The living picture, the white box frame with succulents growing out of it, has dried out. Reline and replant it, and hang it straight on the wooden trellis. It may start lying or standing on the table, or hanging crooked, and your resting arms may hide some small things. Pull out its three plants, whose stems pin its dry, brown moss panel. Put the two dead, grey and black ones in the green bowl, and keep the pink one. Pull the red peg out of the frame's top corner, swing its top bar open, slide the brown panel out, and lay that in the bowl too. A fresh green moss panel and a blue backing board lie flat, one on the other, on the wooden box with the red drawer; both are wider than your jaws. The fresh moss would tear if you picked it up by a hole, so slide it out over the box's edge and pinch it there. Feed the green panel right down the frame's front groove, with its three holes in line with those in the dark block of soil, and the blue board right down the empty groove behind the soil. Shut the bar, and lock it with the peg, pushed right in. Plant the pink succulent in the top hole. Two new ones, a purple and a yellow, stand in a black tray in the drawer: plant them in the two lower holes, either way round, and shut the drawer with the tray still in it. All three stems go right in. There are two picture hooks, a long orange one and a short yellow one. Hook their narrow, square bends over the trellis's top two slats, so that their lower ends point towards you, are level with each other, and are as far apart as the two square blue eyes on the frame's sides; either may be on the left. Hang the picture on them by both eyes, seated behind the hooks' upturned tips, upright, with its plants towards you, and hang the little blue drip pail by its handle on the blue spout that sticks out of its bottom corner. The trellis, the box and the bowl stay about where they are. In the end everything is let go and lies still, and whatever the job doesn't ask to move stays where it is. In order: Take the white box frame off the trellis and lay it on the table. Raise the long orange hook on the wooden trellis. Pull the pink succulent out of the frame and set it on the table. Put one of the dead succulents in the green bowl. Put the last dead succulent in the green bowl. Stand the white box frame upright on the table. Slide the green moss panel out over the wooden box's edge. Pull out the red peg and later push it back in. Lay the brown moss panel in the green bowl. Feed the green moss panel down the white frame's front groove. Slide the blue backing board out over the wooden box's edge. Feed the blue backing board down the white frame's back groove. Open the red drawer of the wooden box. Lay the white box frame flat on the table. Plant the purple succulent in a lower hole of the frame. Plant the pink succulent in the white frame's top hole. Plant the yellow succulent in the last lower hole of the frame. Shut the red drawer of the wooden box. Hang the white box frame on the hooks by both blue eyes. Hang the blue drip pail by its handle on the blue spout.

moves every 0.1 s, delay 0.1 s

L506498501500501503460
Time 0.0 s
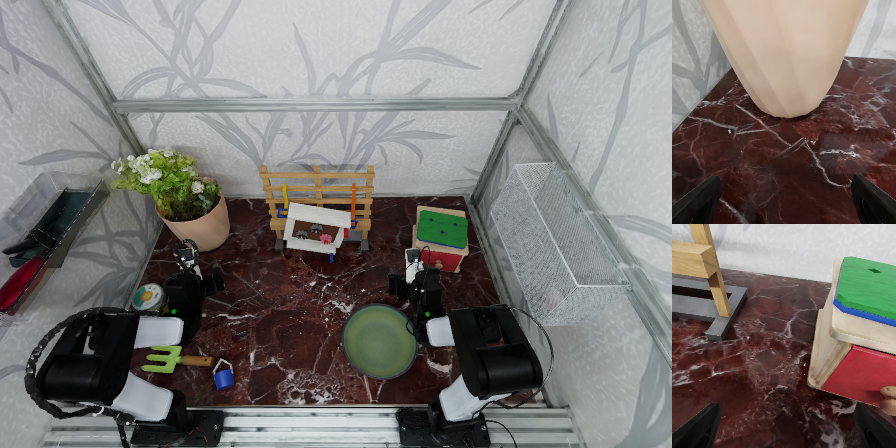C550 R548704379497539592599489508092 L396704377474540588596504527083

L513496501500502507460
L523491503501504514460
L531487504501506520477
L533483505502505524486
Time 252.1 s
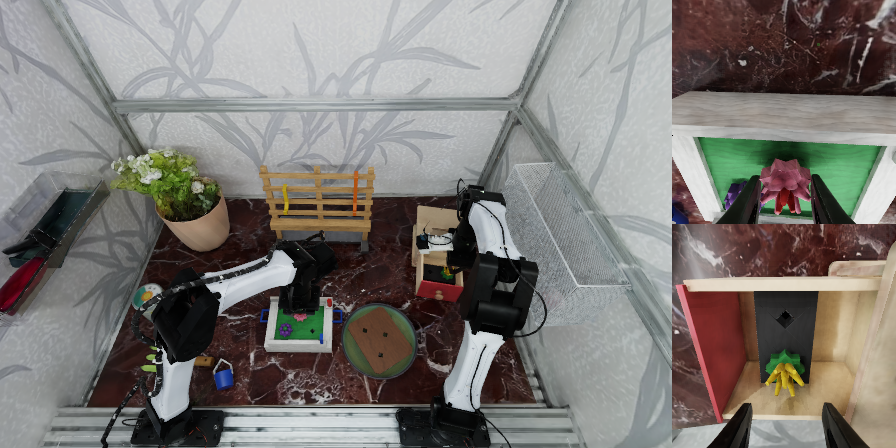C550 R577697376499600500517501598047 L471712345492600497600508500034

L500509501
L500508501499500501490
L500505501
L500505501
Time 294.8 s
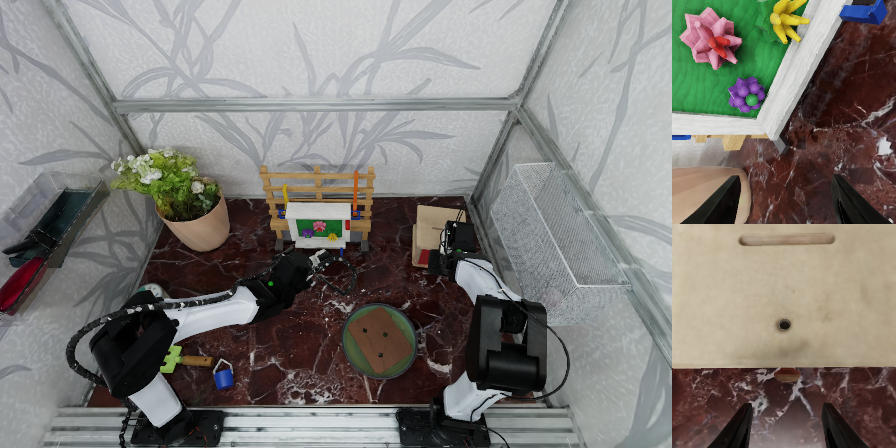C550 R573703381510583555598500483047 L465695376505557582549570448064

L474527473478486486500
L473526471478485486500
L473525469478483487500
L474523468478482488500
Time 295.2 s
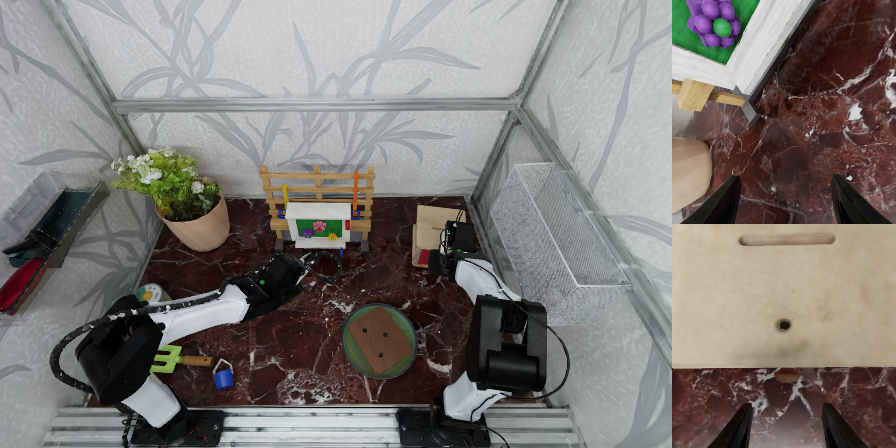C550 R573703381510583555598500483047 L457701368503572569565551444064

L474521467479481489500
L473520465479481490500
L473518464479480491500
L473516463480479492500
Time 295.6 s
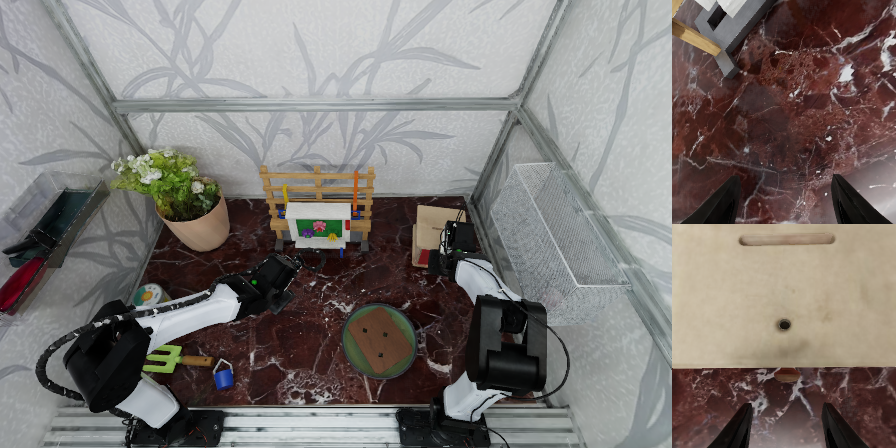C550 R573703381510583555598500483047 L451705359500584555579534448064

L474514462480478493500
L473514460480478494500
L473512459480477495500
L473512458480477496500
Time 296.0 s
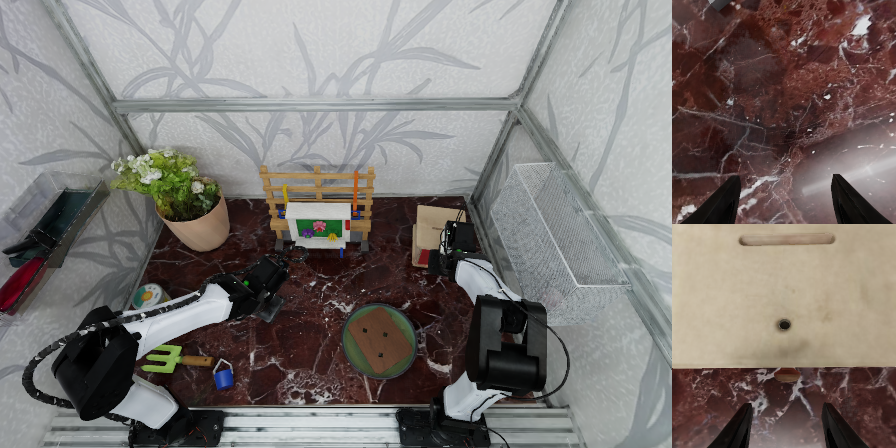C550 R573703381510583555598500483047 L444708349496592539590520461064

L474509458480477497500
L474508457480476497500
L475506456480476498500
L475504455480476499500
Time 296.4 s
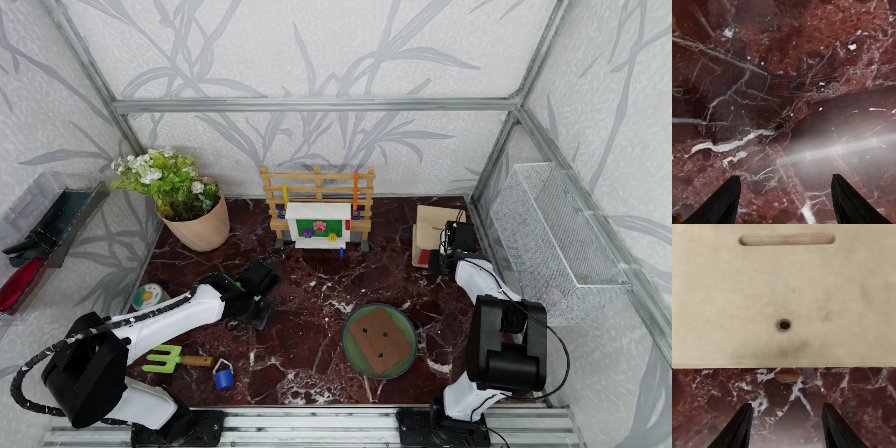C550 R573703381510583555598500483047 L439709340494597525596512476064

L477501455481475501500
L477500454481475502500
L478498454481475503500
L476497453480475504500
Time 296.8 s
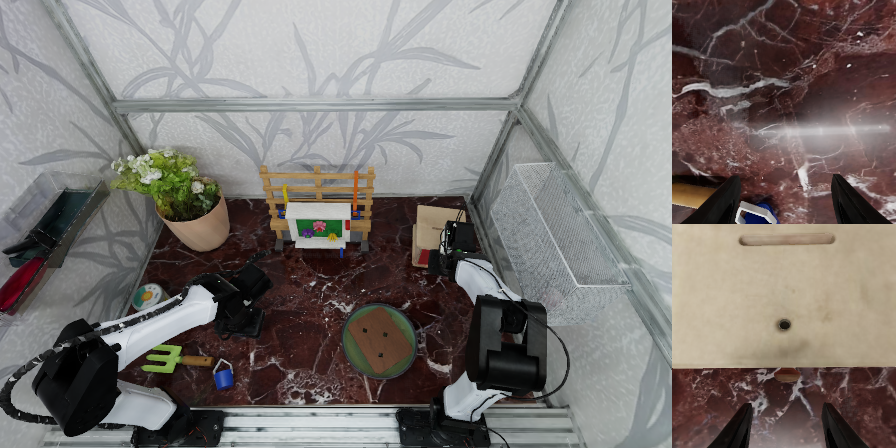C550 R573703381510583555598500483047 L434708329492599507600508499064

L477497454481476504500
L479497457482478504500
L482497462484481504500
L486497472488487504500
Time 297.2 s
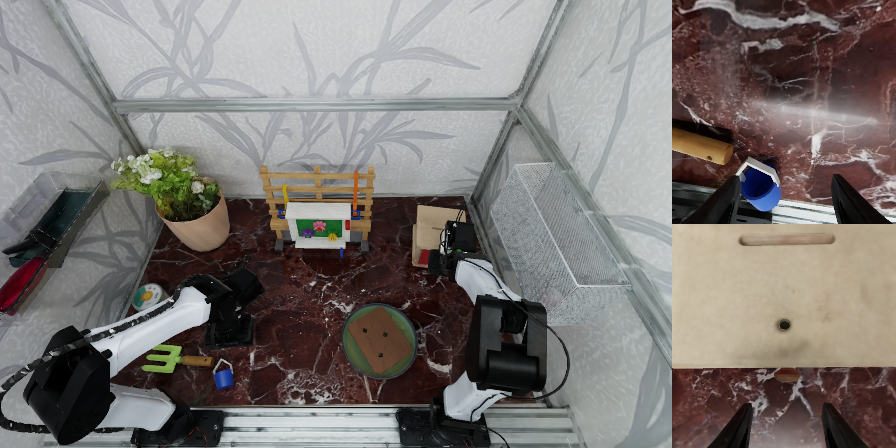C550 R573703381510583555598500483047 L431707321491599494598509516064

L487497475489489504500
L488497476490490504500
L487498477490490504500
L488498477490491504500
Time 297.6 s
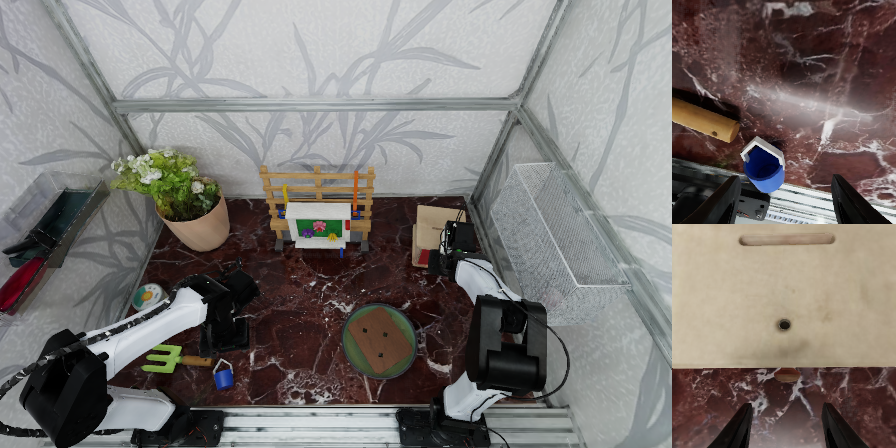C550 R573703381510583555598500483047 L429706317492599487596511525064

L488498479491492504500
L489497479491493504500
L488497480491493503500
L489497481491494503500
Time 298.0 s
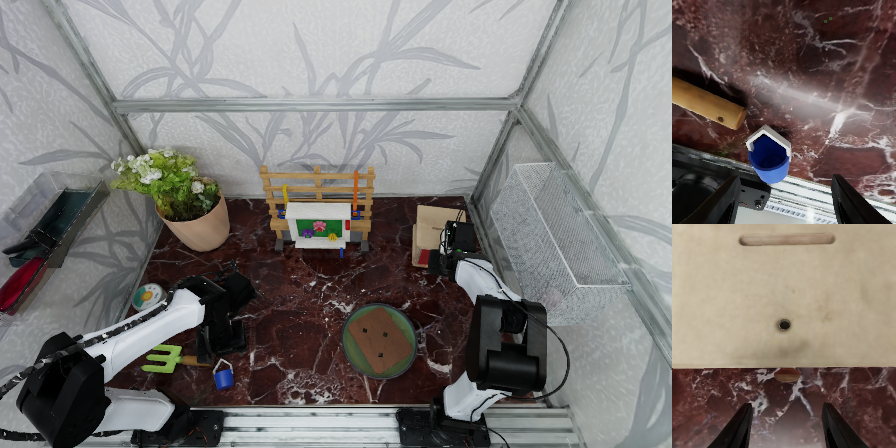C550 R573703381510583555598500483047 L428706315493598483595512530064

L490498483492495504500
L492498485493497504500
L492498487494498504500
L492499488494498503500
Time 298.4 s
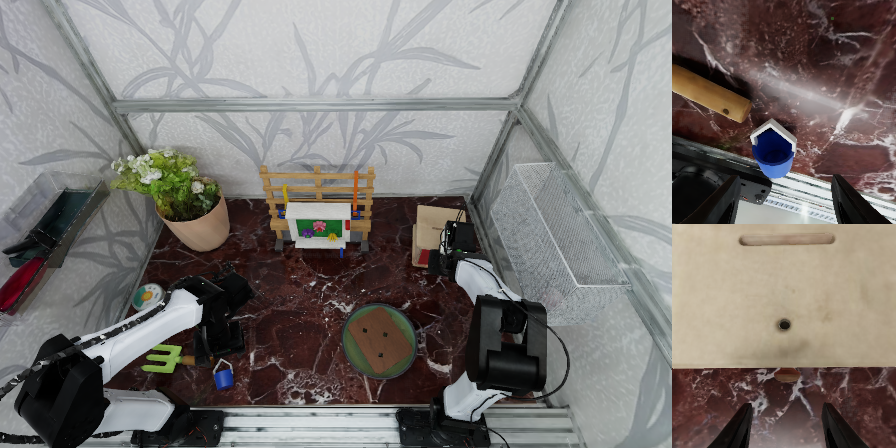C550 R573703381510583555598500483047 L428706314493598482594513532064

L492499488494498503500
L493499488494498503500
L494498489495499503500
L495499493497499502500
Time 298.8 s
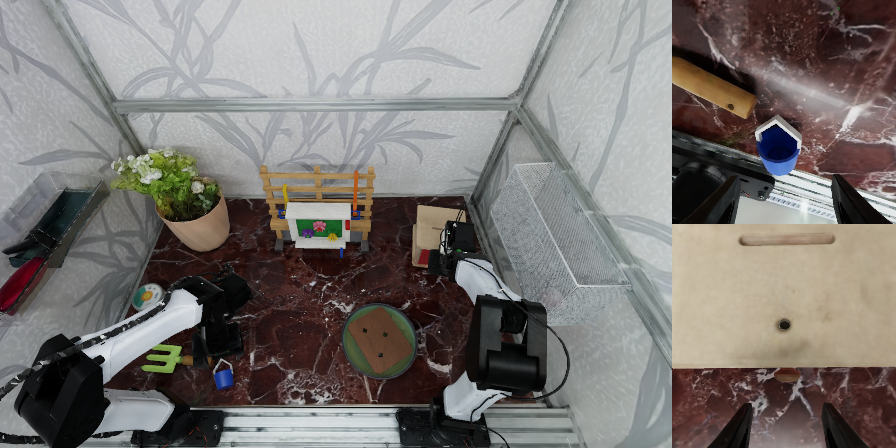C550 R573703381510583555598500483047 L426706312492597479593515532064

L497499496
L499500498
hold
hold
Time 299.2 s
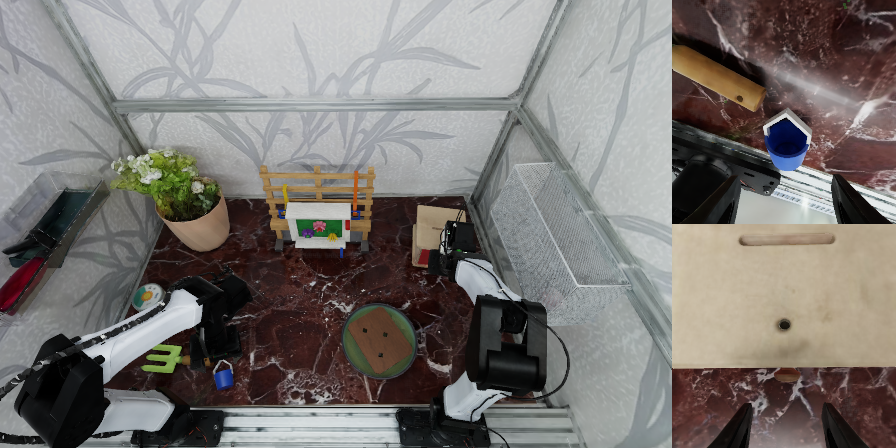C550 R573703381510583555598500483047 L426705311490597477593517533064

hold
L500508498
L500515495501500498500
L501521495502500497500
L503521499503500496500
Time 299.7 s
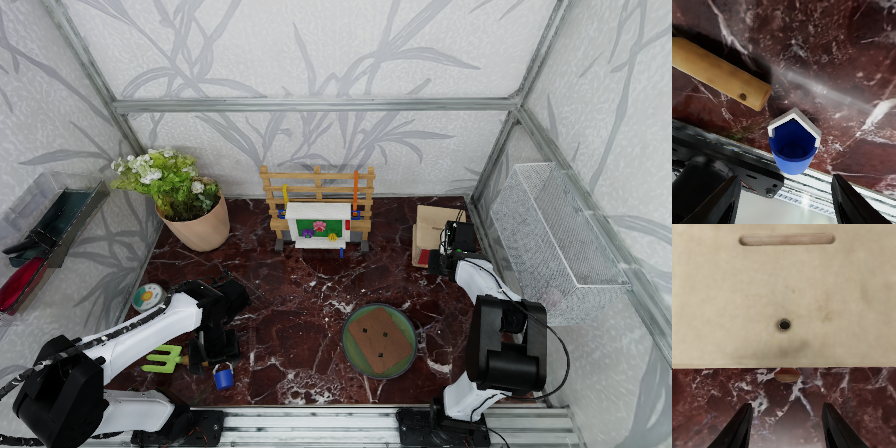C550 R573703381510583555598500483047 L424709307490596475593518533064

L506519503504501496500
L507515505505501496500
L506513506504501497500
L506511506504500497500
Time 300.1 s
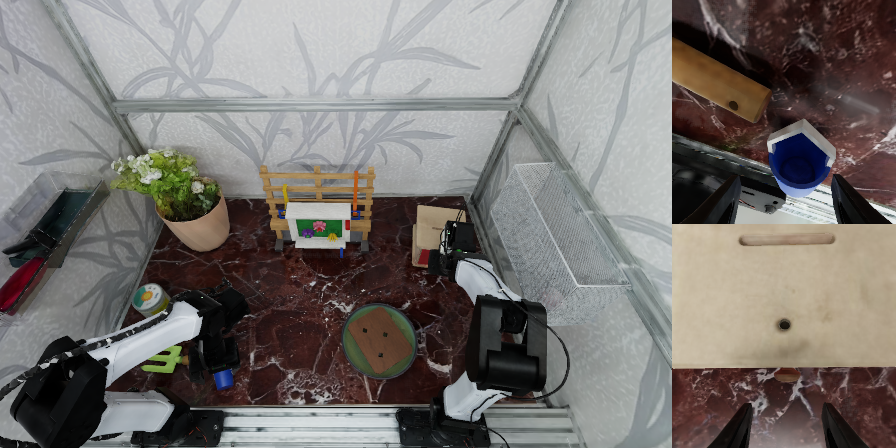C550 R573703381510583555598500483047 L424714306492597476593516533064

L505511505503501498500
L505510504503501498500
L504510504
L504511504
